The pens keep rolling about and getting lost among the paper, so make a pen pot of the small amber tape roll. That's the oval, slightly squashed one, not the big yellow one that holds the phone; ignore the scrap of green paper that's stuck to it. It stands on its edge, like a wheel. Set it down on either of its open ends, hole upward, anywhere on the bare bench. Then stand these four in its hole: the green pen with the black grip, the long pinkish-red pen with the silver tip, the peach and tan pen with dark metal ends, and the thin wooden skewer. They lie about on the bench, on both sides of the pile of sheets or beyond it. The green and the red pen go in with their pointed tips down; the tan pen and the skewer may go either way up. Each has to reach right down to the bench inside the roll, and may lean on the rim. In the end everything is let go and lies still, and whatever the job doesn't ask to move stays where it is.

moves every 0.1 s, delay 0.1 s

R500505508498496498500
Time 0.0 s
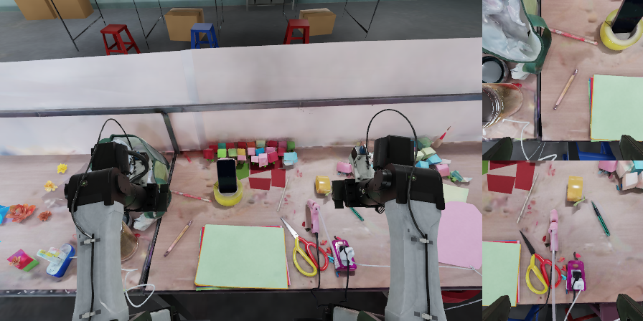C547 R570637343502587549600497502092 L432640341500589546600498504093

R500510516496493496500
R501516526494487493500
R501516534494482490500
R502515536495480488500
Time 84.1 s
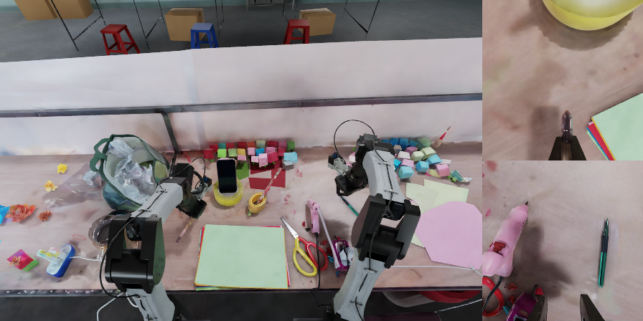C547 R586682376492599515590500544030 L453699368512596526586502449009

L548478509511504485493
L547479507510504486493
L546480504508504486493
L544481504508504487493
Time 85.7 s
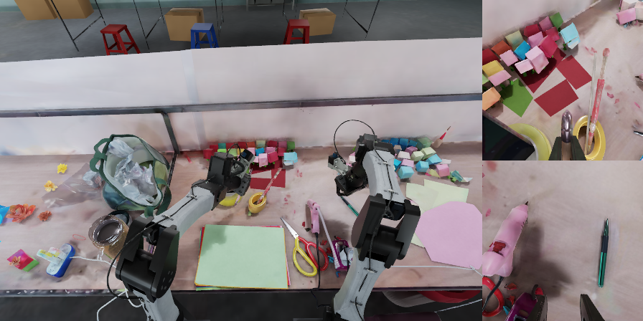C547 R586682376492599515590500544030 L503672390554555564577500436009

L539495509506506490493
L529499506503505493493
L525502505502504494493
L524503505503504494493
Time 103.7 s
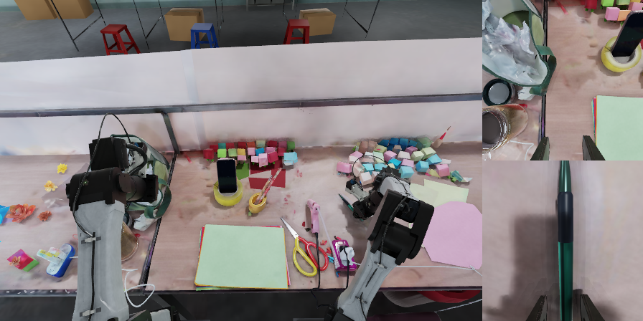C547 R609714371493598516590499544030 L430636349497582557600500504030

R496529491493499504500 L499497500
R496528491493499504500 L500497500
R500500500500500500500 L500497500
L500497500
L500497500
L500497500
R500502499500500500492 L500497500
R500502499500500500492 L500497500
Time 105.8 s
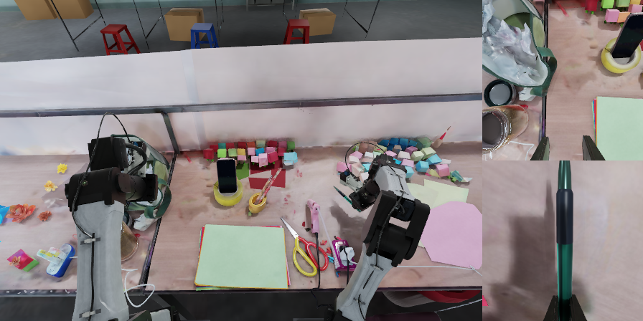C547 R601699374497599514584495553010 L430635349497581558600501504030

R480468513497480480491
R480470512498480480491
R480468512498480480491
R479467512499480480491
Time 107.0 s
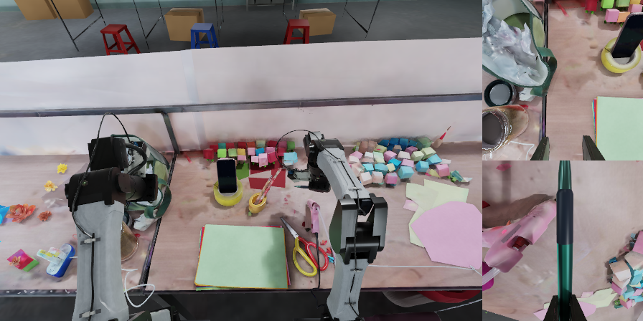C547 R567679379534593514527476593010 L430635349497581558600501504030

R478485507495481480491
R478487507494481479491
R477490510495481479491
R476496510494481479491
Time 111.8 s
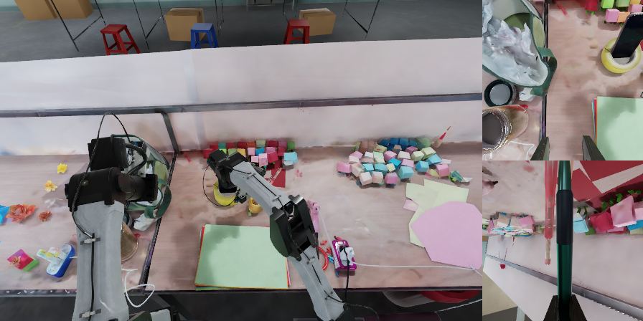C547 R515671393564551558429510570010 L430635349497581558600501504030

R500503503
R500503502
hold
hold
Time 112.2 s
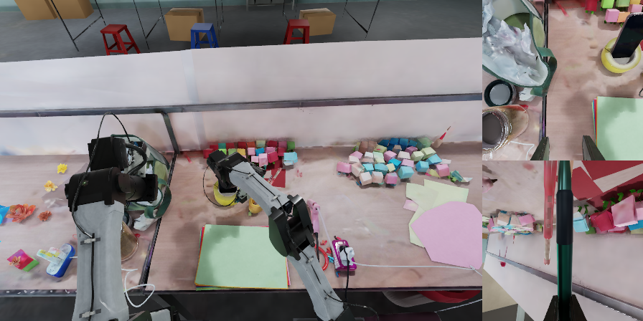C547 R515672393565550558429511570010 L430635349497581558600501504030

hold
hold
hold
hold
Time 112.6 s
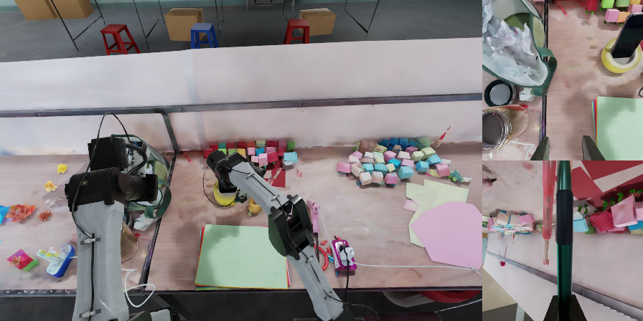C547 R515672393565550558429511570010 L430635349497581558600501504030

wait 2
R499503499
R498505498501500500491
R498507497
R499510496
R499512495
R499511495501500500491
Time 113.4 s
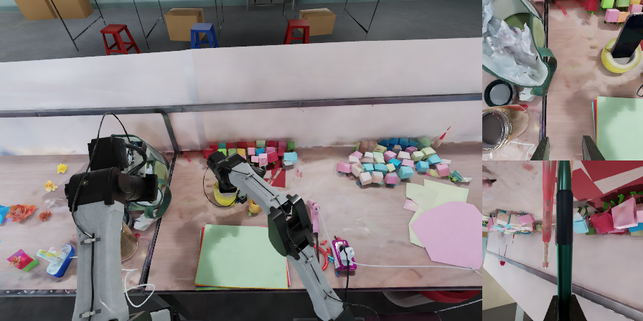C547 R515673393565549558429512570010 L430635349497581558600501504030

R498511495
R497509493
R497505494
R496505494
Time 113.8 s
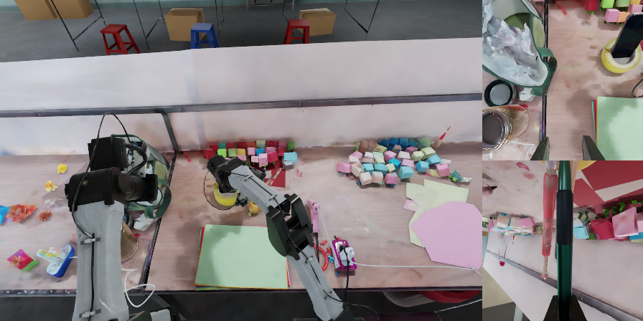C547 R515677393566549557429514569010 L430635349497581558600501504030

R497506494
R497506494500500501491
R497507495
R497508495
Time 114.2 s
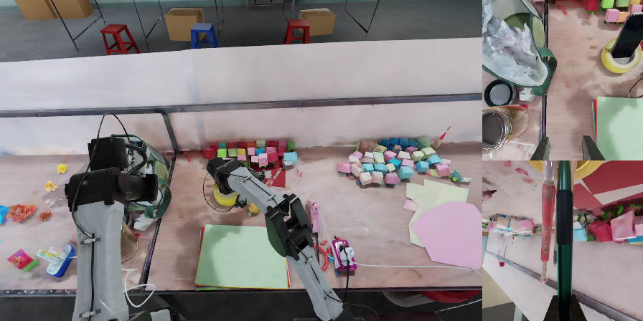C547 R515679393566549558429514569010 L430635349497581558600501504030

R497510495
R496512494499500501491
R496514494
R496514494498500501491
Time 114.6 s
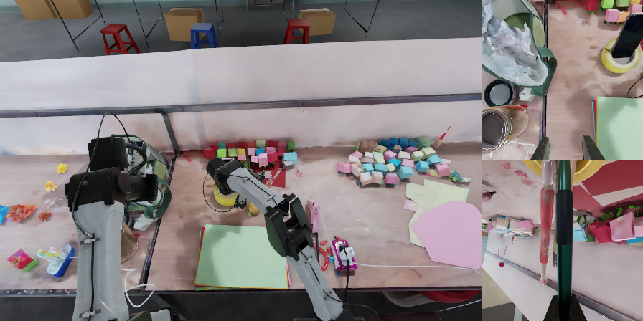C547 R514679393565549558429513569010 L430635349497581558600501504030

R496517493
R495519493497500500491
R495519493497500500491
R495520492497500501491
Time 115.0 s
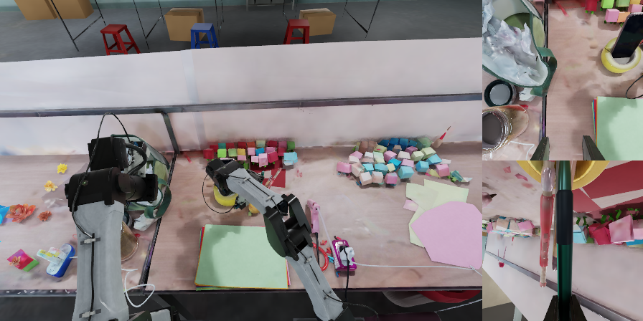C547 R514681392566549558429514569010 L430635349497581558600501504030

R495518492497500501491
R496517492497501501491
R495519492497501501491
R494520492497501502491
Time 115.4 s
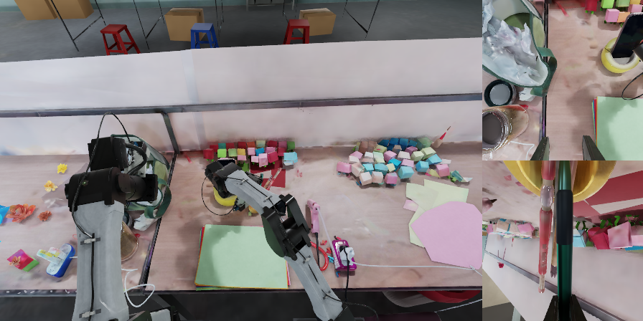C547 R513684392566549557429515569010 L430635349497581558600501504030

R494517493498500503491
R495517493498500503491
R496518492497501502491
R496518492497501502491
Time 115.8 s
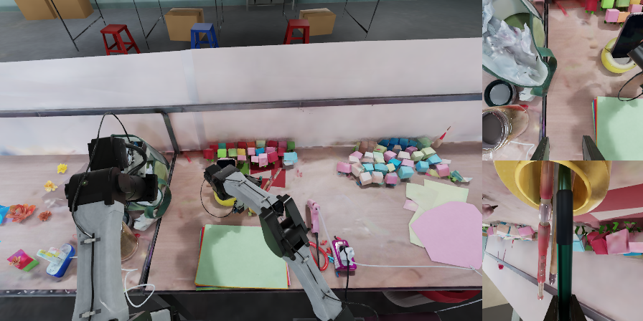C547 R512686391566550557429516569010 L430635349497581558600501504030

R495519492497500502491
R494518492497500502491
R496517492497500502491
R496519492497501502491
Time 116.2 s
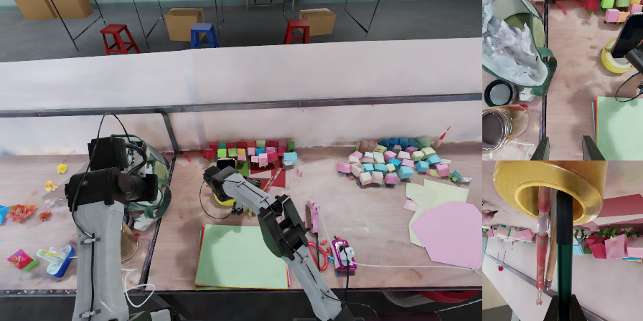C547 R511688390566551556429516569010 L430635349497581558600501504030

R496521492497501502491
R496520492497501502491
R496520492497500502491
R497523493497500502491
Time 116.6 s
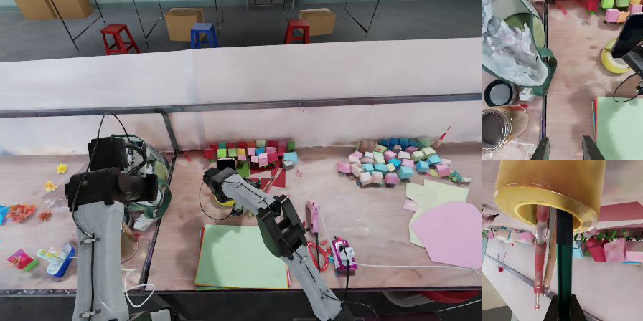C547 R511690390566551556429516569010 L430635349497581558600501504030

R497524492496501502491
R500500500500500500491
hold
hold
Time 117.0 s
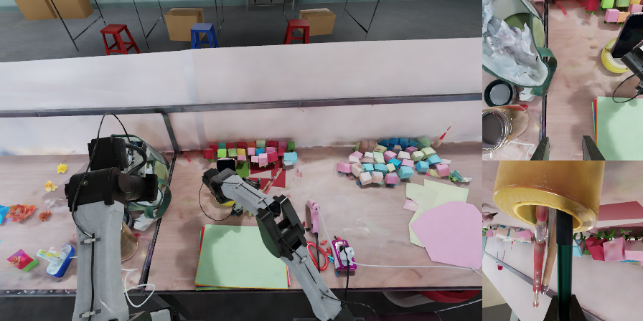C547 R510689390566550557429516568010 L430635349497581558600501504030

R498501500
R497501499500500501521
R498501499500500501521
R499502500500500501515
R499502499
R499502499
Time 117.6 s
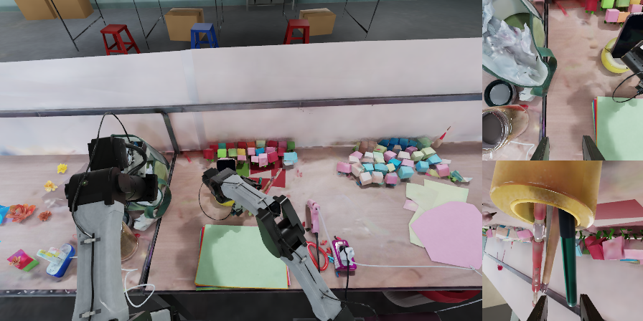C547 R510689390566550557429516568029 L430635349497581558600501504030

R499502499
R488502492
R477502485500499500500
R474489481502501507500
R474475479504504513500
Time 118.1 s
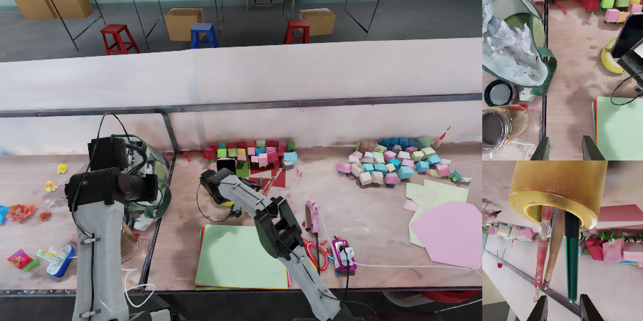C547 R508689388567549556429520567029 L430635349497581558600501504030

R493472488503508520500
R508480497503511525500
R519489499499511527500
R524482499498511528500
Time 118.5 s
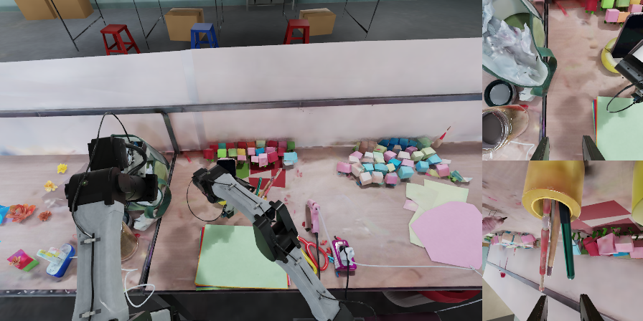C547 R504684384562558553430511570029 L430635349497581558600501504030

R521478496497509529500
R516480494497507529500
R513484492496506528500
R512485491495506528500
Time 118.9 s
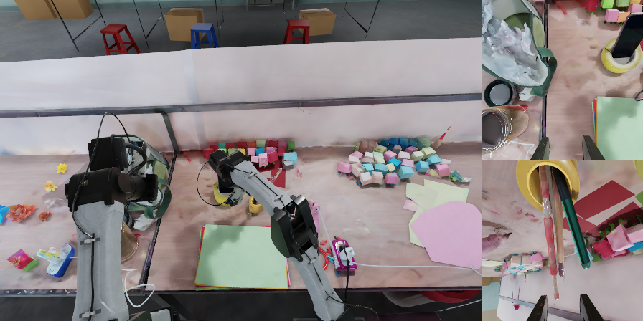C547 R512678387550573546438494578029 L430635349497581558600501504030

R512485491495506528500
R511484490496506528500
R510484490497506529500
R509483490498506529500
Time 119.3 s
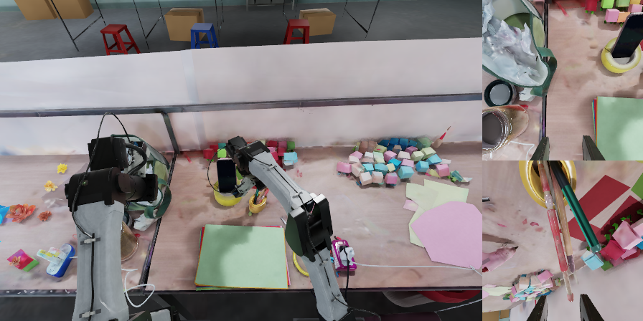C547 R518674387535585540447483583029 L430635349497581558600501504030

R509483489498506529500
R508483489498506529500
R508483489498506530500
R507483489498506531500
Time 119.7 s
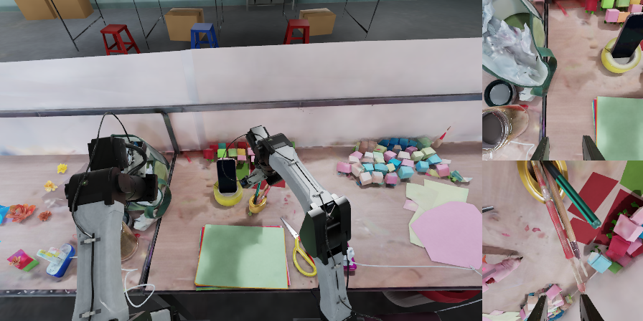C547 R524670387517592536458474587029 L430635349497581558600501504030

R504484489498505527500
R499486489499504524500
R494488490499503519500
R493490490499502515500
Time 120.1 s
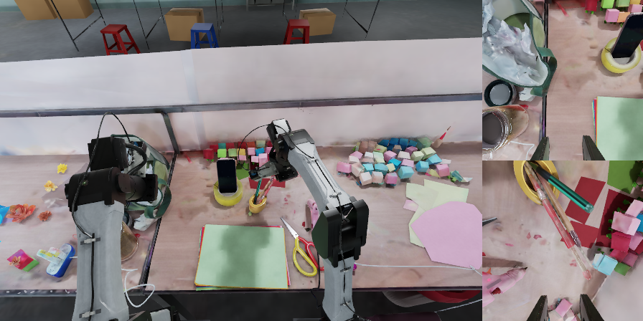C547 R529668386500594534470468590029 L430635349497581558600501504030

R491492491499500511500
R490494492499499508500
R490494492500499506500
R492494493500500506500
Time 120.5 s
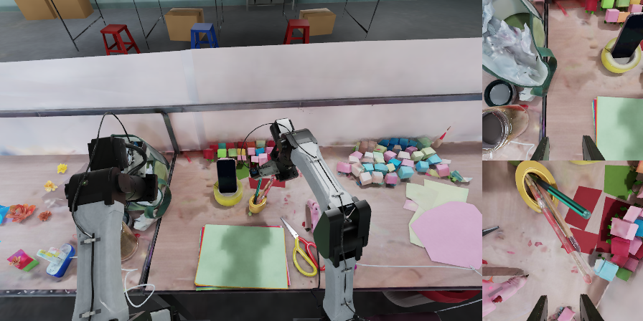C547 R528668386495594532471468590029 L430635349497581558600501504030

R493494493500500505500
R493494493500500505500
R493494493500500505500
R493494493500500505500
R494494493500500505500
R495494493500500505500
R497495494500500504500
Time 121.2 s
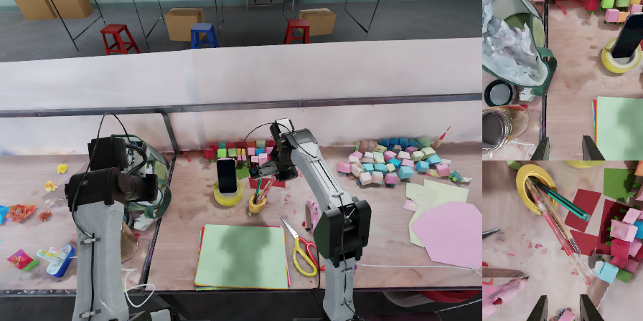C547 R527667386493595532472467590029 L430635349497581558600501504030

R497495495500501503500
R498496495
R498495495
R498496495
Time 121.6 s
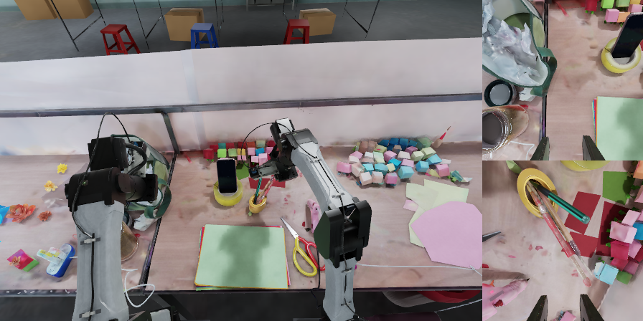C547 R527667386492594532472467590029 L430635349497581558600501504030

R498495495
R499495495
R499495495
R499496495
R499495495
R499495495
R499496495
R498495495
R499495495
R499495495
R499495495
R498495495
R498495495
R499496496
R499498496
R499498496
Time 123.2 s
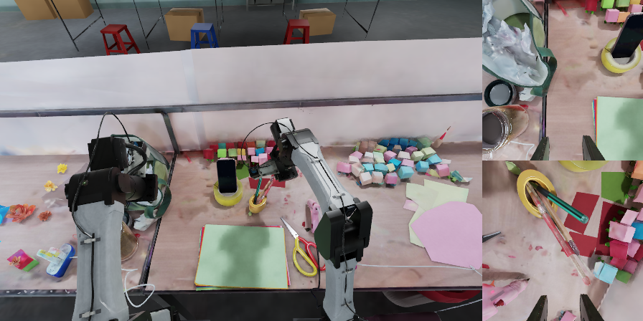C547 R527667385492594532473467590030 L430635349497581558600501504030

R499498496
R499497497
R499497497
R499497497
R499497497
R499497497
R499498497
R500499497
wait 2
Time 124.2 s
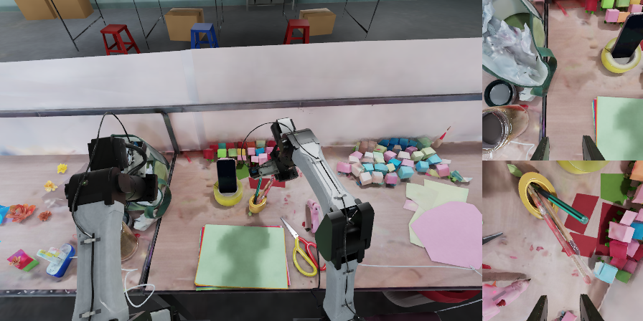C547 R526666384491594532474466590030 L430635349497581558600501504030

hold
hold
hold
